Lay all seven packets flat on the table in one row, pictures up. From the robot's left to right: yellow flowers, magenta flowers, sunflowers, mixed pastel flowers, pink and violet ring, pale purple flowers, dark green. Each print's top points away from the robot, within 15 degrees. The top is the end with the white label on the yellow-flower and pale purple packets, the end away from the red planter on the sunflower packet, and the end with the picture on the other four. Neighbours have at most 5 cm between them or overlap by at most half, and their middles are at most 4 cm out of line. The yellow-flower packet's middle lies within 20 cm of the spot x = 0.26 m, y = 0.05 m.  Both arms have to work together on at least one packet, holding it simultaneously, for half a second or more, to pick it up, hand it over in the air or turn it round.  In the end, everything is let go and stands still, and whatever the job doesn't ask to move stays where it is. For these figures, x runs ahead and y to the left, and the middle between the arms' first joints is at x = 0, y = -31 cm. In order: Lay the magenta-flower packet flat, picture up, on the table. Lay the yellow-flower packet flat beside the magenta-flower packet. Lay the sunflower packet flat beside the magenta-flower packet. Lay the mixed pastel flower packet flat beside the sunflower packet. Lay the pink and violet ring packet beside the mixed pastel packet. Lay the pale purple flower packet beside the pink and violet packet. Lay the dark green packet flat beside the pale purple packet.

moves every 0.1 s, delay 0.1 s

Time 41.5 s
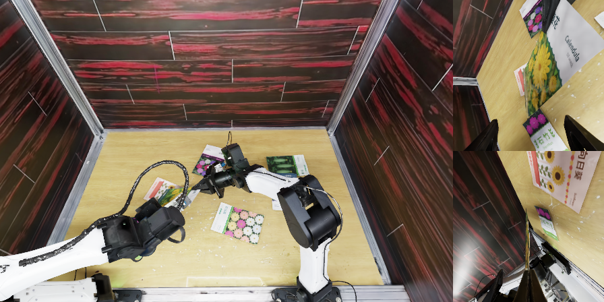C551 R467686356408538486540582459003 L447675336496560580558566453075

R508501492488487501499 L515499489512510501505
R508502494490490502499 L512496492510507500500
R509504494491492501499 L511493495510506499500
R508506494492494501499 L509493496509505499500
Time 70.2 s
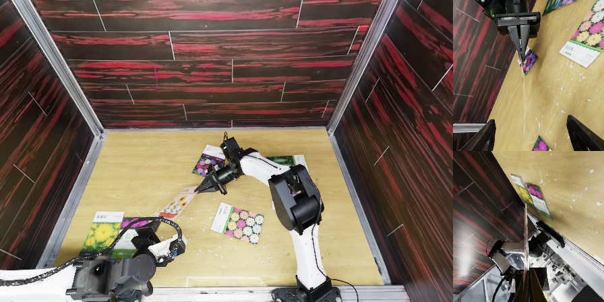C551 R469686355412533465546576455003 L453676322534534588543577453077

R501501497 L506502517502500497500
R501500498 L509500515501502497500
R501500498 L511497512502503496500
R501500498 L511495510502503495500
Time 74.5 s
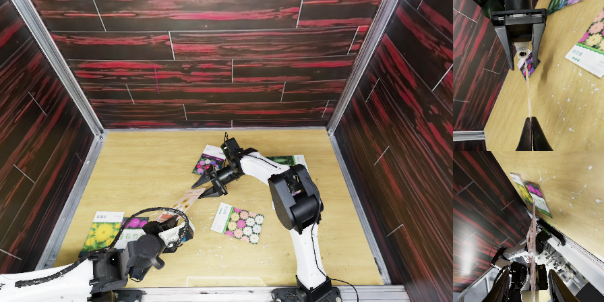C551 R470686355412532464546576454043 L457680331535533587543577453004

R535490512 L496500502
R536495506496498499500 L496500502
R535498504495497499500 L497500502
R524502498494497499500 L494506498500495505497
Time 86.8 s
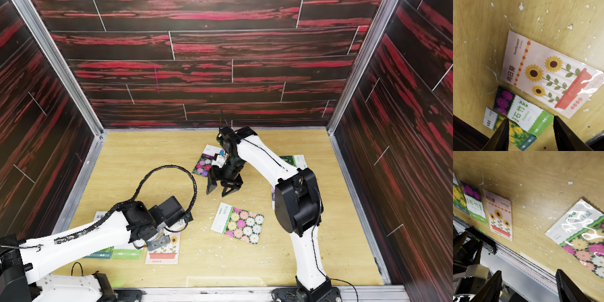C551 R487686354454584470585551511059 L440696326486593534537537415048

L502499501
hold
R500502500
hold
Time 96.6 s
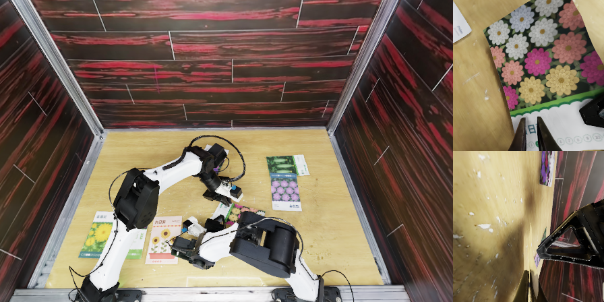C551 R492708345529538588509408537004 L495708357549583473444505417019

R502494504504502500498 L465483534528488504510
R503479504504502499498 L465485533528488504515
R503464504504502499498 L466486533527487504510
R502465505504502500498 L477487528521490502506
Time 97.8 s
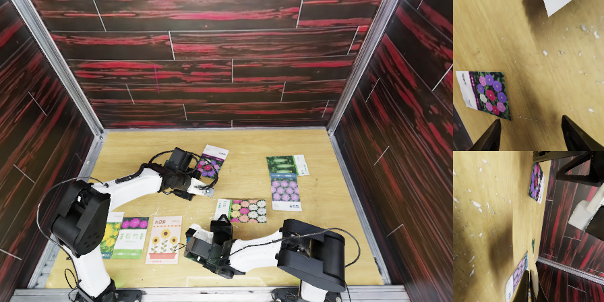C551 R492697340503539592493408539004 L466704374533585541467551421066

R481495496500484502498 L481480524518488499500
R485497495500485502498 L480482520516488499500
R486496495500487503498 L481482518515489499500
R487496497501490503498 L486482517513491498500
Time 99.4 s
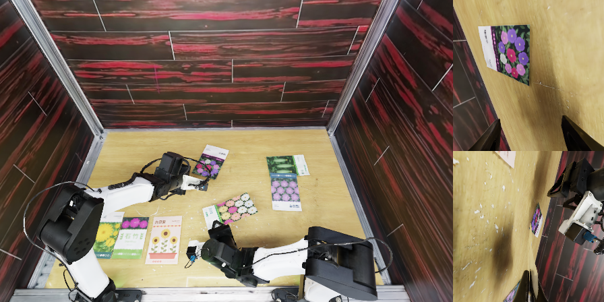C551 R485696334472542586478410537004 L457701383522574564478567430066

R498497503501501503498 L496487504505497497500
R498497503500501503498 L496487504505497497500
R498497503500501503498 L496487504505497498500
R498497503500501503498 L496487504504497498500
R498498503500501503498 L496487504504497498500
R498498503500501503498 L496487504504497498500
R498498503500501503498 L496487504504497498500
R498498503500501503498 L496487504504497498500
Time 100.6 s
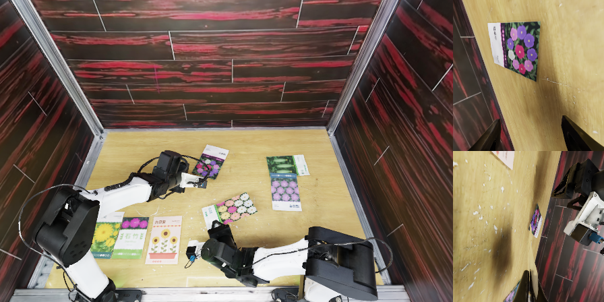C551 R485696334471542586479410537004 L456697384522571567481570431066

R499499502 L499502500
R499499502
R499499502
hold
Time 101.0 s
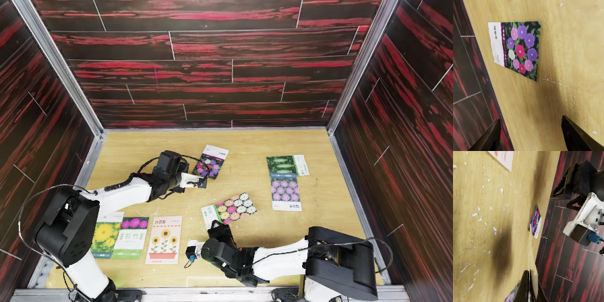C551 R485696334471542586479410537004 L456698383522571567481570431066

R500499502
hold
hold
hold
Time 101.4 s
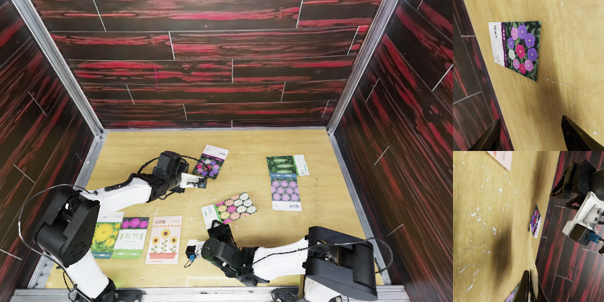C551 R485696335471542586480409537004 L456697384522571567481571432066

hold
R498500497500495501498
R496501494500490500498
R494501490499483499498
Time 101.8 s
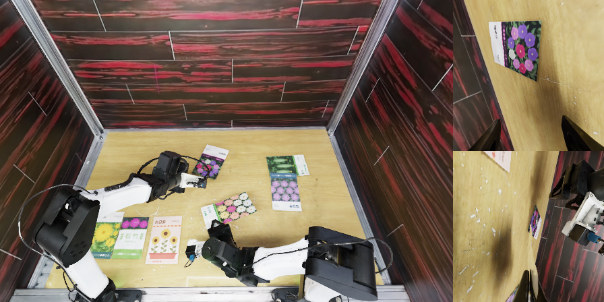C551 R485696334468542585480409537003 L456697384522571567481571432066

R491499487499478499498
R488496485499474499498
R486496482499471499498
R485496481499470498498
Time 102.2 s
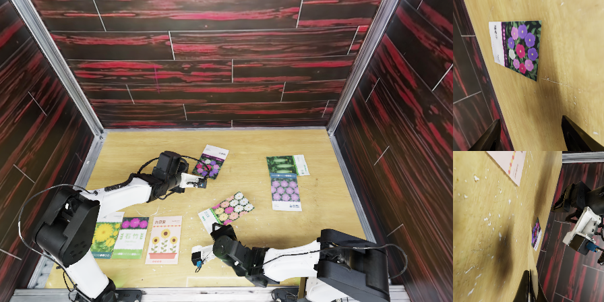C551 R484696331454544577473410535003 L456697384522571567481571432066

R484497479499469498498
R484498478499468498498
R485499477499468497498
R486501475498468497498
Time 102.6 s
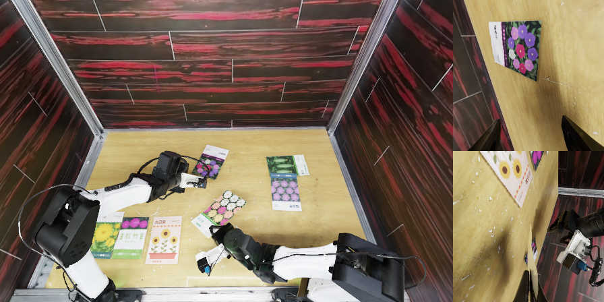C551 R481695327434545560464411528004 L456697384522571567481571432066

R487503473498467497498
R488507472498467496498
R489509472498467496498
R488511472498466497498
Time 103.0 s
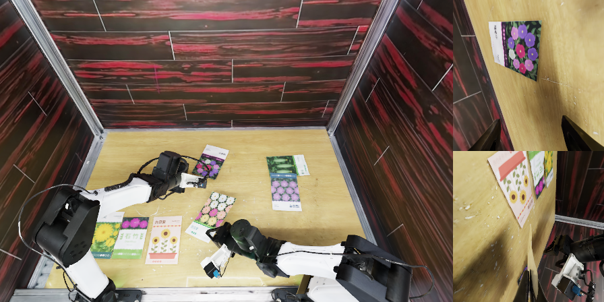C551 R479695322421547540456412518004 L456698384522571567481571432066

R488513472497466497498
R488514474497469498498
R488512475498471499498
R491512480499478500498
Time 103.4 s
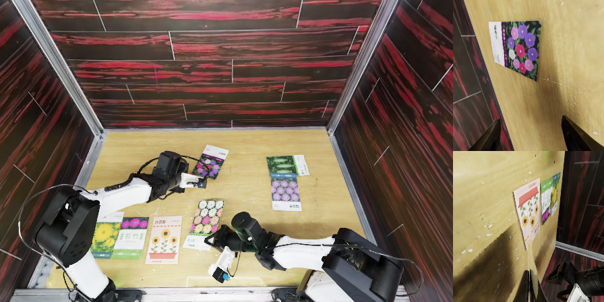C551 R477700316416551516450414509004 L456698384522571567481571432066

R493511486500485501498
R494509491501491502498
R495507494501494502498
R497509495500495501498
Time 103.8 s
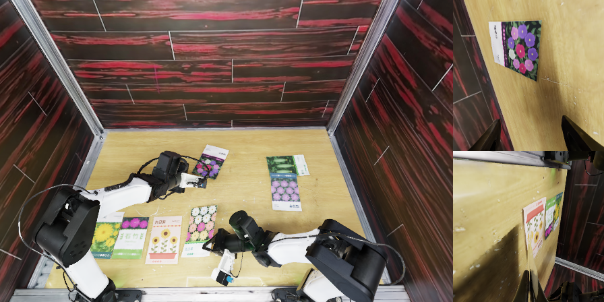C551 R476703314414551508449414505004 L456698384522571567481571432066

R499511494500496500498
R500512494499496500498
R501511494499497500498
R501509495499497500498
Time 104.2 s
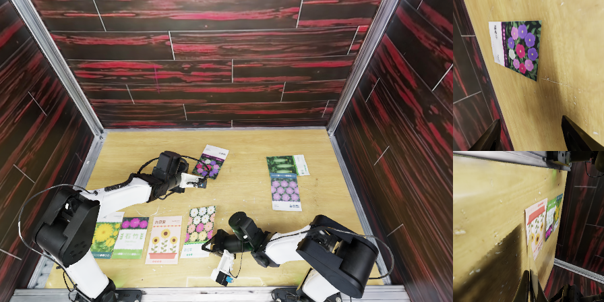C551 R475706314414550507450414503004 L456698384522571567481571432066

R501507495
R501506495
R501505494499497499498
R502506494498497498498
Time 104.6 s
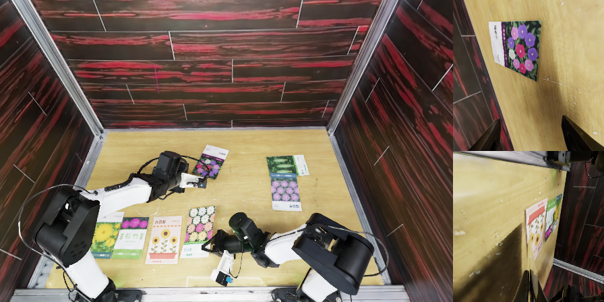C551 R475706314413549507451413503004 L456698384522571567481571432066

R502507494498497498498
R502507494498497498498
R502507494498498498498
R502507494498498498498
R502507494498498498498
R502507494498498498498
R502507494498498498498
R502506495498498498498
R502505496
R501503497
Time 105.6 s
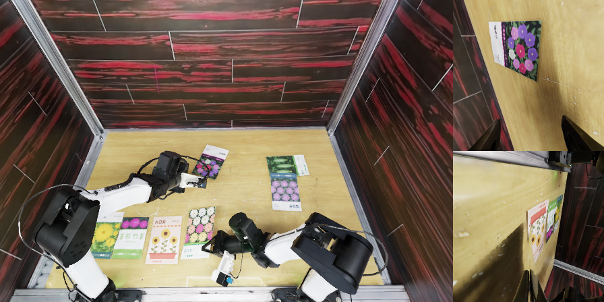C551 R475707314413550506450413503004 L456698384522571567481571432066

R501503497
R501503497
R501503498
R501503498
R501503498
R501502498
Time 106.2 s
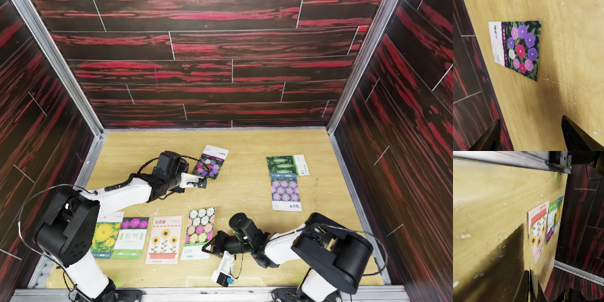C551 R475707313414550506450413503004 L456698384522571567481571432066

R501502498
R501502498
R501502499
R501502499
R501502498
R501502498
R501502498
R501502499
R501502499
R498502499
R496502499500501499498
R496501500500501499540
R496499501500502500540
R497499503500502500540
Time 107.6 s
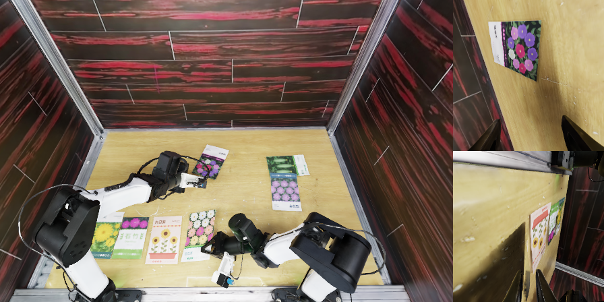C551 R475708313414551505449414503040 L456698384522571567481571432066

R497499503500502500540
R497499503500502500540
R497498503500502500528
R497498503500502501512
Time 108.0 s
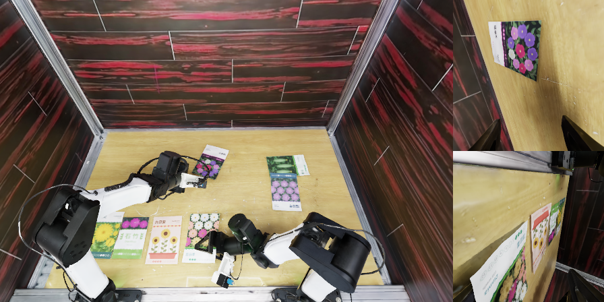C551 R475708312414551505449414503091 L456698384522571567481571432066

R497498503
R497498503
R497498503
R498498503
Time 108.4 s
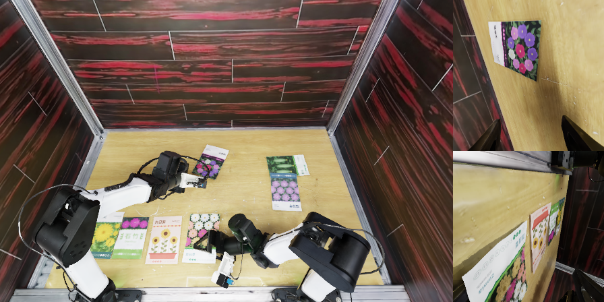C551 R475708313414550505450414503095 L456698384522571567481571432066

R509493502
R520487501
R530479499
R534476497
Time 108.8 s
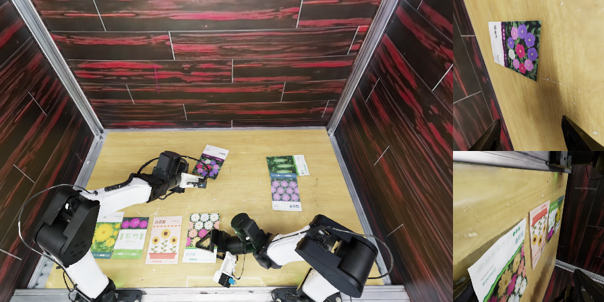C551 R478705313413550507451413504095 L456698384522571567481571432066

R526480500497500499500
R519487502493501498500
R511495515487504498488
R504493529485508502488
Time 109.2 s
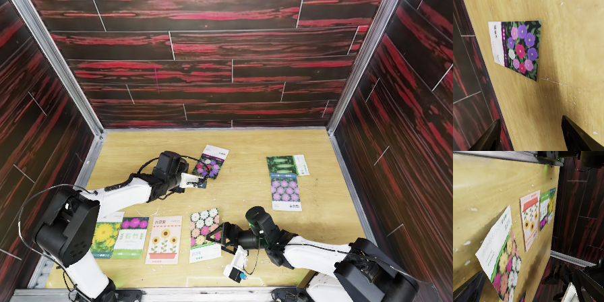C551 R486698316413548510452412507093 L456698384522571567481571432066

R499490530487508504493
R497492531486509505491
R496489535485510507491
R496488533488510508495
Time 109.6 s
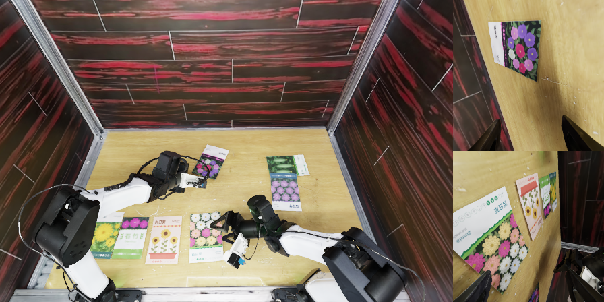C551 R487698327414549513455415526076 L456698384522571567481571432066

R496487537488511508490
R495487538487512509490
R495487535489510508495
R496487538488511508490
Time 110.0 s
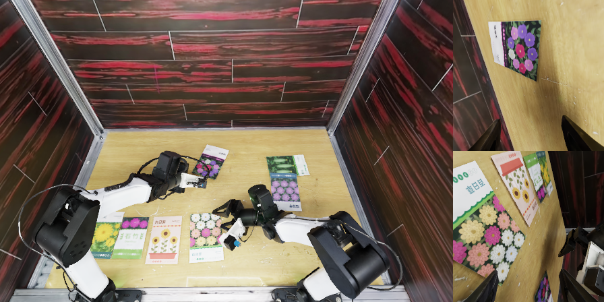C551 R487697339413546519465417543066 L456698384522571567481571432066

R496488540487512509491
R496489536488511508495
R497490538487512508490
R497490540486513508490
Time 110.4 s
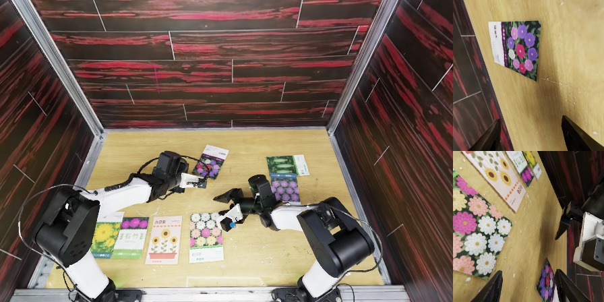C551 R486697350413544524475421556053 L456698384522571567481571432066

R497491537488511507495
R498493539487512507490
R499494542486514507491
R499495538488512506495
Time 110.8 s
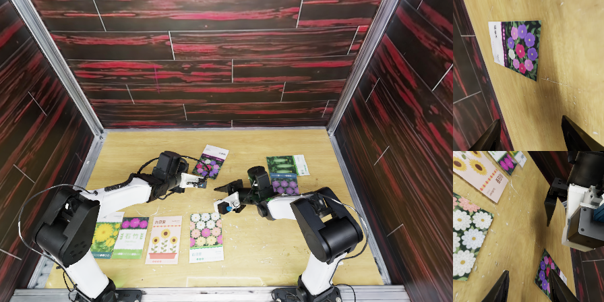C551 R485696362414542528487428569039 L456698384522571567481571432066

R500496541487514506490
R500499543486515507490
R501499540488514506495
R502501543487515506491
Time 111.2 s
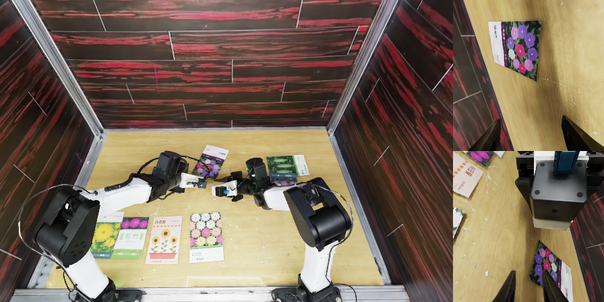C551 R485697374415542533499438578030 L456698384522571567481571432066

R502500545486516506491
R501499541488515505495
R503502542486516505490
R503505543484516505490
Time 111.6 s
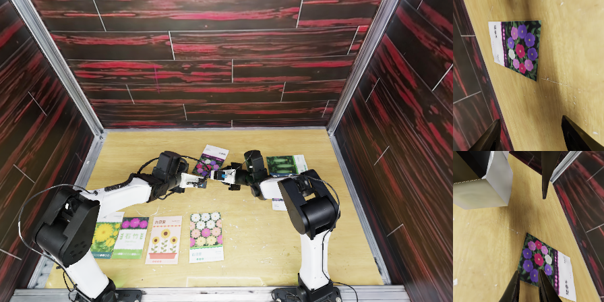C551 R484697385417541538513447584017 L456698384522571567481571432066

R504505540486515504495
R505506541485516504495
R505506543484516505495
R504505539486514504500
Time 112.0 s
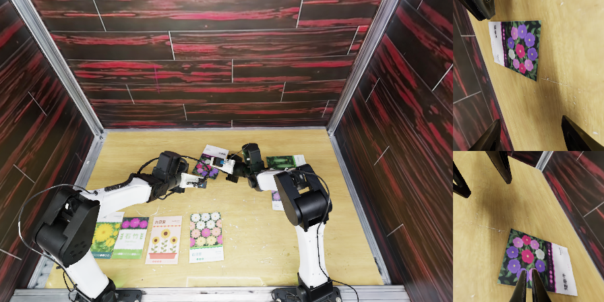C551 R484699397421543543526459588004 L456698384522571567481571432066

R505505541485516505496 L507499503505499499508
R506506542483517505500 L513498505509497499508
R504505538485515504500 L515497506510497498505
R505505539484516504500 L524496509515496497513
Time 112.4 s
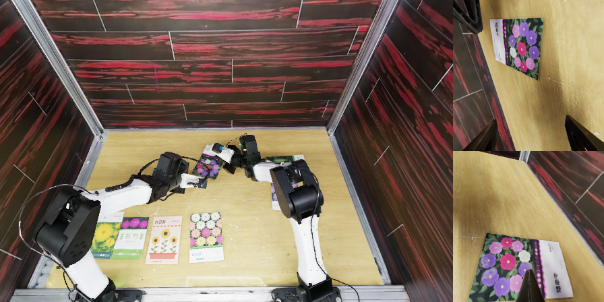C551 R484700410424544548539472588000 L457698384520568571482573434073

R506507541482517505500 L529493513519494496513
R506506537485515504500 L526493512518494496507
R508508536484515504500 L525489514520493495509
R508508533484514503500 L522485515520492494508
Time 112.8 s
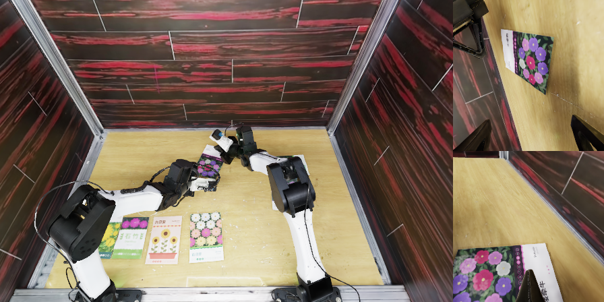C551 R484700421428547551551486585000 L465699386519558580484582444090

R507507533485514503500 L522485515520492494505
R507507525488512502500 L518487511516494495500
R507513517490509501500 L514491509514495495500
R507516513492508501500 L510493509512495495500
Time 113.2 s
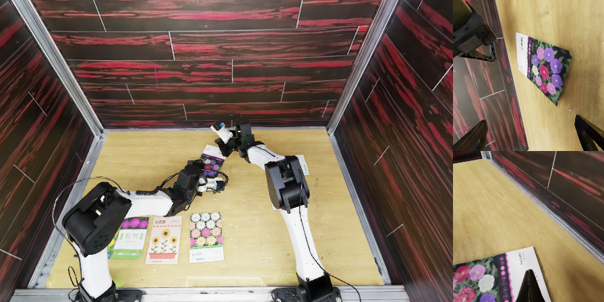C551 R484701429431550553559496581000 L470699388516546587488589455094

R506517512493507501500 L510498507510496495500
R506514512495506500500 L510501505508497496500
R506507511497505500500 L508498503507498496500
R506504509499504500500 L507498502506499497500
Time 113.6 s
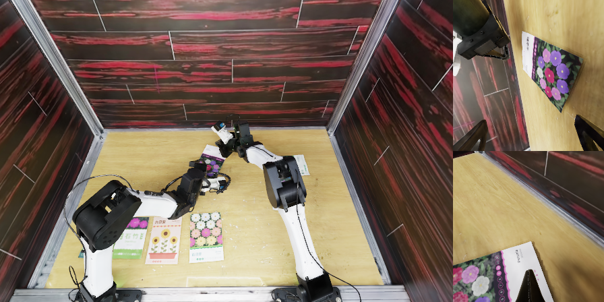C551 R484706431433553552562502578000 L471701390514541590491591460094

R506505508500503500500 L506499502505499497500
R505507508 L505503500504500498500
R505509508 L505507499503500498500
R504506508 L505505499
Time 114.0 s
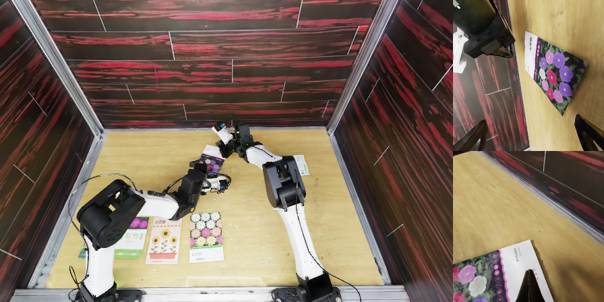C551 R485708431433554551562503578000 L472701391513538591492592462094

R504501508502503500500 L505502499
R504498508503503500500 L505499499
R504497508503503500500 L505498499
R504498507502502500500 L505498499
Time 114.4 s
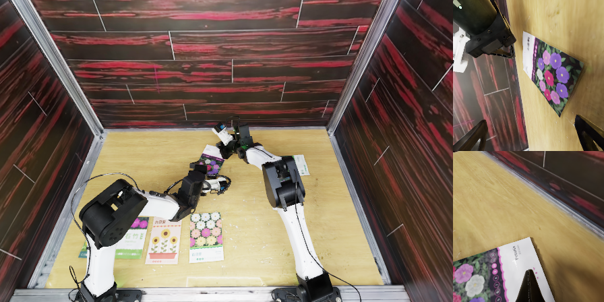C551 R485709431434554552563503578000 L472702391514538592493592463094

R504499507 L505499499
R504499506 L504500499
R504499506 L503500499
R504499506 L503501499
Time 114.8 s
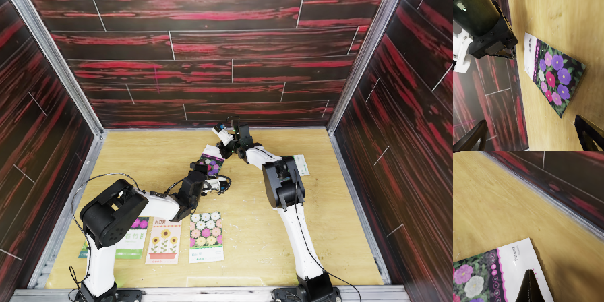C551 R485709431434554552563503578000 L472702391514537592493593464094

R504499506 L503501499
R504499506 L503501499
R504499506 L503501499
R503499506 L503501499
R501498504 L502500499
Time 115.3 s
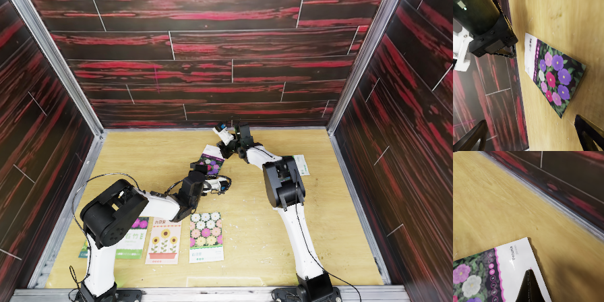C551 R486710432434554553564502577000 L473702390514537592493593464094

R500498503
R499497502
R499497501
R499498501
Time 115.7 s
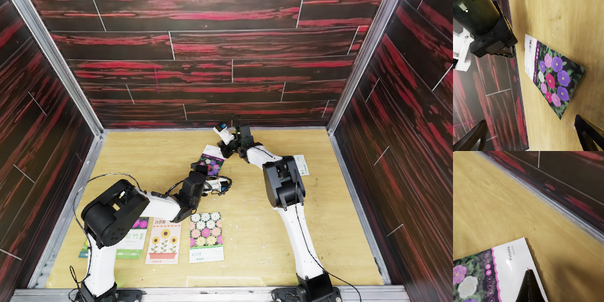C551 R486709433435554553564502577000 L473702390514536592494593464094

R499498501
R499498501
R499498501
R499498501
R499498501
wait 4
R495509503 L501504503500498500500
R492518507 L501507507500495500500
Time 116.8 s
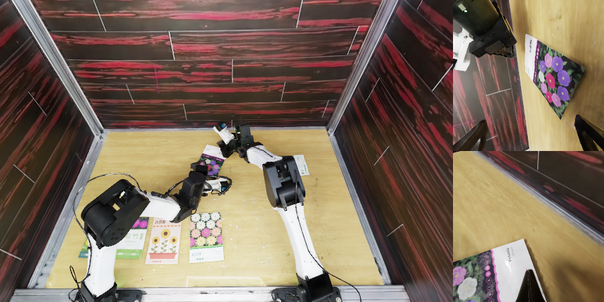C551 R486709433435553554564501577000 L473702390514536592494593464094

R494525506 L502512508500495500500
R497529501 L503511509500497500500
R500525496 L503508509
R501518495 L504506509502499498500
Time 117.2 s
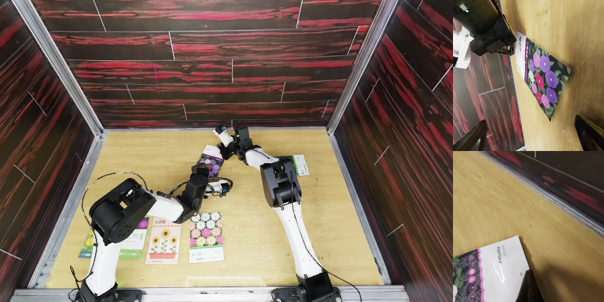C551 R486717435435554554565502576000 L472709391510539592493592462094

R502515494 L504505511503499498500
R503517492 L503510510
R503516492 L501510510
R502516491497500499500 L501510509
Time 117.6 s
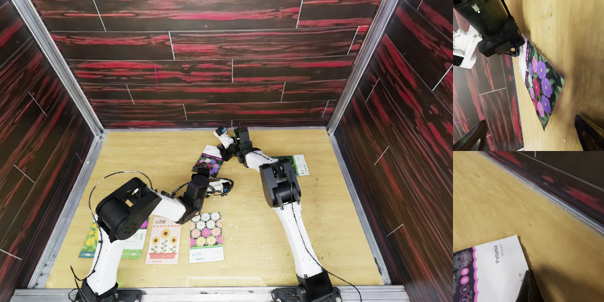C551 R486718436434550556565499576000 L474708393510534594497594467094

R502515491496500499500 L502509517497501502500
R502515491495500499500 L502507527497501502500
R502514491495500498500 L501505536496501502500
R502514491495500498500 L500503540496501503500
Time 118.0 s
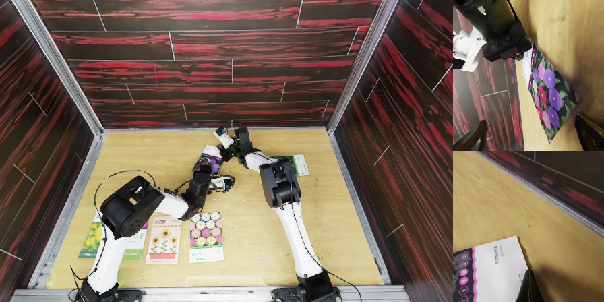C551 R486718436434550557565499576000 L475708399510533594498594467094

R501509493495500498500 L500501527496501504500
R499505494495500498500 L501501513496502504500
R499504494495500498500 L501502503496502504460
R499504494495500498500 L501501503497502503460
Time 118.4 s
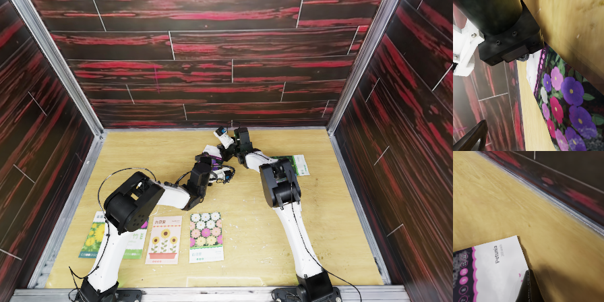C551 R486717436434550556565499576000 L475709405509535593497594465075

R498493495496499498500 L501498504499502502460
R497482495496499499500 L502496505500502501460
R498468495496499499500 L502495505500502501460
R498454495 L501495505500502501474
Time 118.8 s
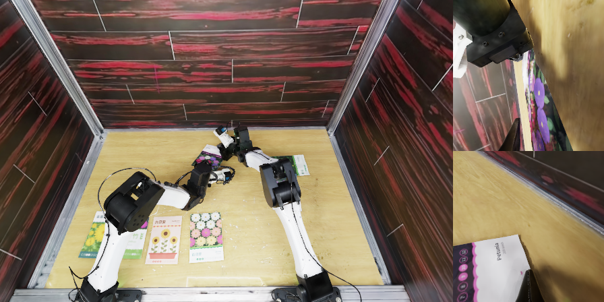C551 R486717436435552555565501576000 L475709405509536593496593464009

R498457495 L501495505500502501491
R510456488504495498514 L501497504
R521457483510490496512 L501499503
R523461480511488495509 L501500503
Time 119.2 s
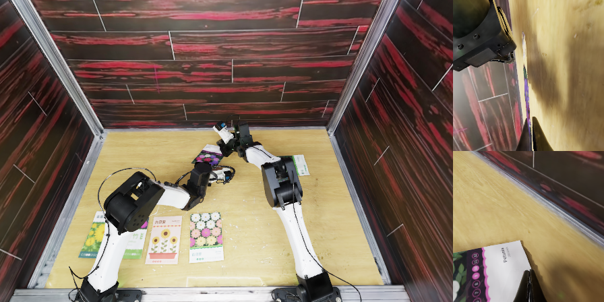C551 R487710434435554553563500577012 L475708405509535593496594466004

R528458480515486496511 L501500503
R529457478518484496511 L501500503
R523461475517484496506 L501500503
R520460472519483496512 L501488503
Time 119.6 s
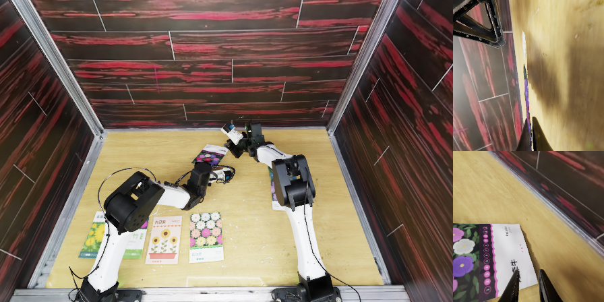C551 R498704429433553552556489582023 L475708405509535593496594466004

R519459469521482496512 L501477503
R517463468519483497506 L500471502
R518462467521483497511 L502467498499506499497
R519464464521483497511 L504464496500510496497
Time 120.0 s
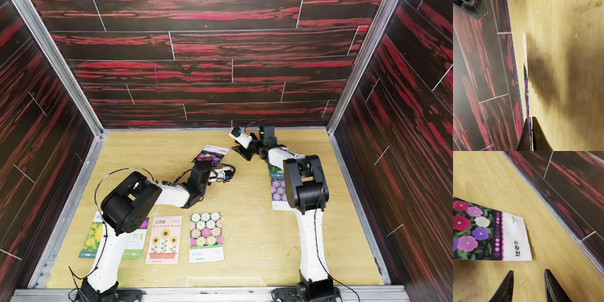C551 R505699422429549551546477586036 L475706405510537592494593463004

R517467463520484497506 L504466494501511495497
R516467461521484497512 L504474490501514494497
R516468459522484496512 L505482487501517494497
R514471459520485497506 L507486487501518494497
